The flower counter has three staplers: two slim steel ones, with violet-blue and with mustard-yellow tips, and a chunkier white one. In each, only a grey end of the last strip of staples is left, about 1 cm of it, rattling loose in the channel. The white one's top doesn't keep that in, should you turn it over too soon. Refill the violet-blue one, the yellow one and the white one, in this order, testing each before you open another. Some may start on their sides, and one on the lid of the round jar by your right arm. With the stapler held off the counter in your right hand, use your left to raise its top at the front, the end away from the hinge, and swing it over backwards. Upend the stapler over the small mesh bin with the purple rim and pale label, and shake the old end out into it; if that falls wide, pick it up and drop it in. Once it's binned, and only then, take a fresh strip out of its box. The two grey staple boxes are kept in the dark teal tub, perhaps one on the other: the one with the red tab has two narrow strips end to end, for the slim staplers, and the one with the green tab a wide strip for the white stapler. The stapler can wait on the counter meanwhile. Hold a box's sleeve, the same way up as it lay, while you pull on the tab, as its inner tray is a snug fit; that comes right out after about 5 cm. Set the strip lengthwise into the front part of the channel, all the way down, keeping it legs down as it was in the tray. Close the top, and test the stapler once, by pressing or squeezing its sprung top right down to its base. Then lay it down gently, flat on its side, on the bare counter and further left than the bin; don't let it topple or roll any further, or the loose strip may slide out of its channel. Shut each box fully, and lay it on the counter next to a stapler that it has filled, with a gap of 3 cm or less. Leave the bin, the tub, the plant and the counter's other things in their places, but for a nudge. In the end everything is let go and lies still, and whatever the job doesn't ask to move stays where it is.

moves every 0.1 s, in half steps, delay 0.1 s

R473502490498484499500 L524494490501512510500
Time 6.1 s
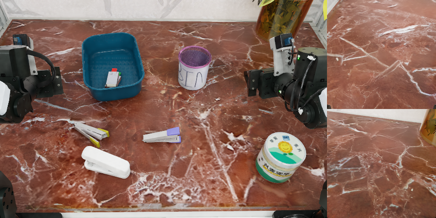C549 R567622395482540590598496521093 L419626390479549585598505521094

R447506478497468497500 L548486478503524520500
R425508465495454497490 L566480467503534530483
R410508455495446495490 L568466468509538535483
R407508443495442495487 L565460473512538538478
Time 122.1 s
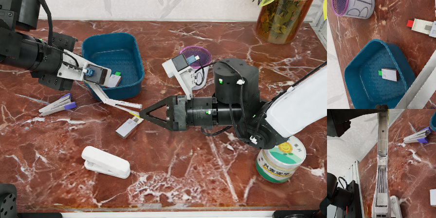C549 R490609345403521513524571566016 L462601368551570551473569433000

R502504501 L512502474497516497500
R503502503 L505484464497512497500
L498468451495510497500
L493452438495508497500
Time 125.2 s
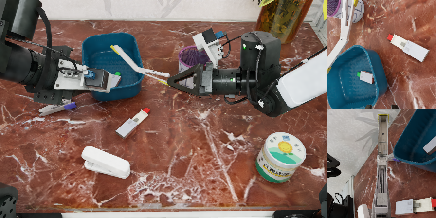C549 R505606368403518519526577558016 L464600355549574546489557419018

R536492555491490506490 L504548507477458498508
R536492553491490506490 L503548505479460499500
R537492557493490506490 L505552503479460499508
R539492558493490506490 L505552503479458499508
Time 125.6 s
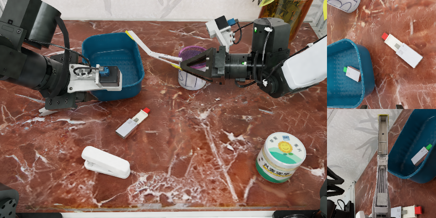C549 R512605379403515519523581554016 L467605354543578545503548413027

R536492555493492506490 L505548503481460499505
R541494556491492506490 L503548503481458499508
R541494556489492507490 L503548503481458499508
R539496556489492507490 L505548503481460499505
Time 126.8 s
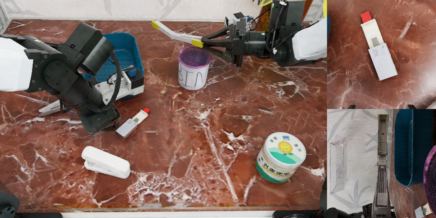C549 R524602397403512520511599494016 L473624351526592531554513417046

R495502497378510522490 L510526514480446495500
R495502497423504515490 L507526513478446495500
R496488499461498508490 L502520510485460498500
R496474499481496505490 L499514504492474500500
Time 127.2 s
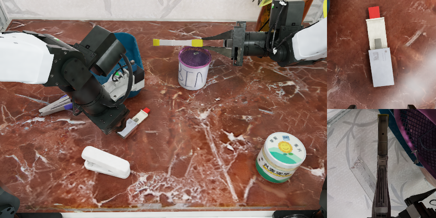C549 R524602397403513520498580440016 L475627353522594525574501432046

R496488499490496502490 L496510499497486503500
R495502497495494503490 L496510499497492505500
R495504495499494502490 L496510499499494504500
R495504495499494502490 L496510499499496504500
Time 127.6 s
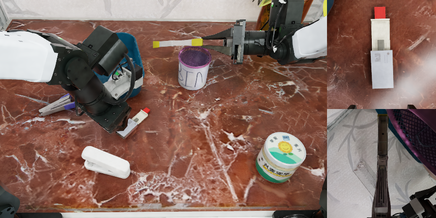C549 R524602397403514520498577437016 L475627353522594525577499436046

R495504495546488495490 L494508500499496504500
R497504497592482487490 L496508499
R497504495631478479490 L496506499
R495504495651476476490 L496504499
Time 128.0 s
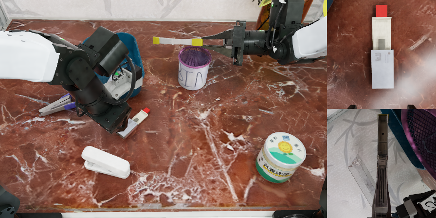C549 R524602397403513520503589455016 L475628353521595524578499437046

R495504495661474474490
R497504495664474473490
R496502491630480467490
R495500487594488464490
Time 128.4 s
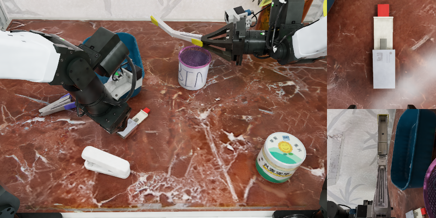C549 R524602397403512519517595525016 L475628353520595525578500438046

R496494484562494460490
R494482485549496457490
R495480487542496454490
R497488486535494452490
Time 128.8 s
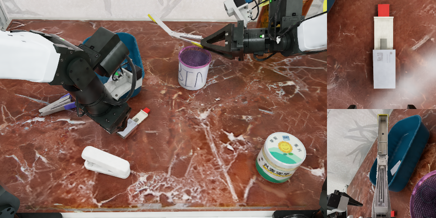C549 R524601396405524522532577555016 L475628353520595525578500438046

R498498482527490450490
R499500482522488449490
R501498479520484450490
R502496477520480450490
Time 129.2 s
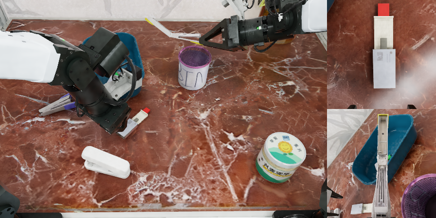C549 R523600395413544524547557567016 L475629353520595525578500438046

R504492474519476452490
R503492472517474452490
R505494472513472453490
R505500470511470454490
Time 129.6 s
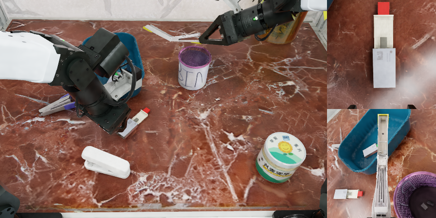C549 R523598394422558522551540576016 L474629353520595525578500438046

R505504472507468455490
R505516472503466454490
R505522472498474466490
R505524472494482477490
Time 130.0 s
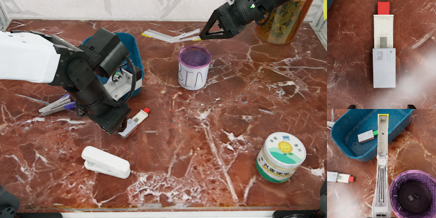C549 R523595393432571518547523585016 L474629353520595525578500438046

R506520474491488488490
R502514483492492494490
R497508488493494498490
R496506491493496498490
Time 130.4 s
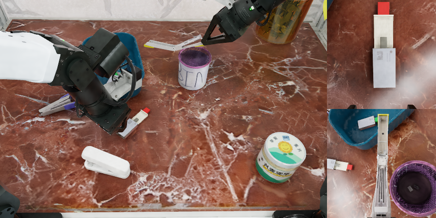C549 R525597391437576514544521587016 L474629353520595525578500438046

R496504493496496499490
R494502493
R497500495
R498498499
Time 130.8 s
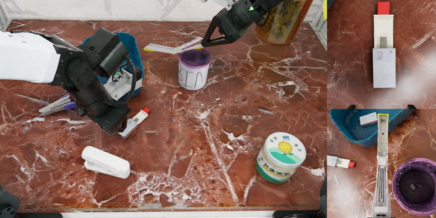C549 R524598390437577511543522587016 L474629353520595525578500438046

R498498500
hold
hold
hold
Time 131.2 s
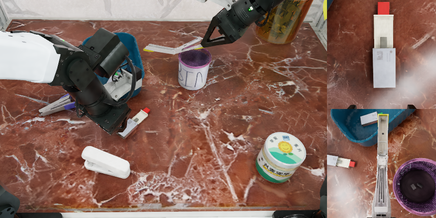C549 R524598390437577511543522588016 L474629353520595525578500438046

R526496487501494506490 L505512505
R551492473502486508490 L510526508
R574488459503480512490 L515538511
R564486461502484510490 L515534509
R556480443507480513490 L514530513
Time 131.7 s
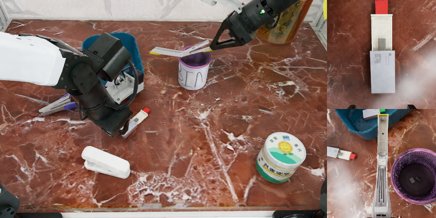C549 R533599388435575508538523589016 L475633353519595523577500437046

R547480426508474515490 L513526517
R554484410506470517490 L513532517
R542484430505478513490 L507528513
R530492422506476515490 L507522511
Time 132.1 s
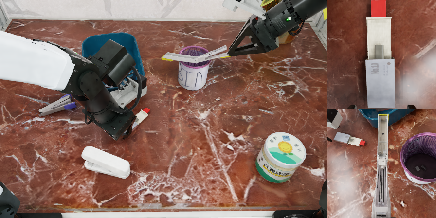C549 R540598381431572505528521594016 L477637354520595524577500437046

R520498408504472516490 L507516513
R522502391502470518490 L507516513
R520496415502478516490 L504516509
R508500416504478516490 L503512505
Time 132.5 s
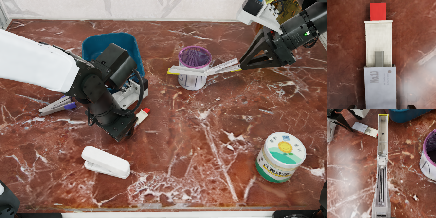C549 R544599371427569498515519597016 L478639355520595525577500437046

R495506408504476517490 L501508504
R494516392502474518490 L501506504
R495508415500480516490 L500506502
R486510419502480516490 L500508502
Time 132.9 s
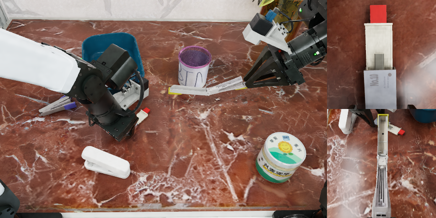C549 R544602359424565491502516599016 L478639355521595525577500437046

R476516420502480518490 L499506502
R468526405501478518490 L499504502
R472514429501482514490
R466516438504484516490
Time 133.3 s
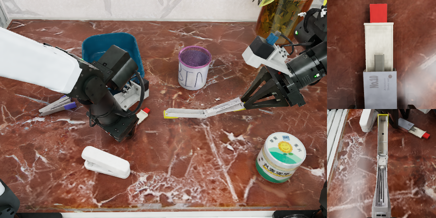C549 R542606348422561484491515598016 L478640355520595525578500437046

R459524442504484516490
R449536428502480518490
R460524446500486515490
R457524459500488515490
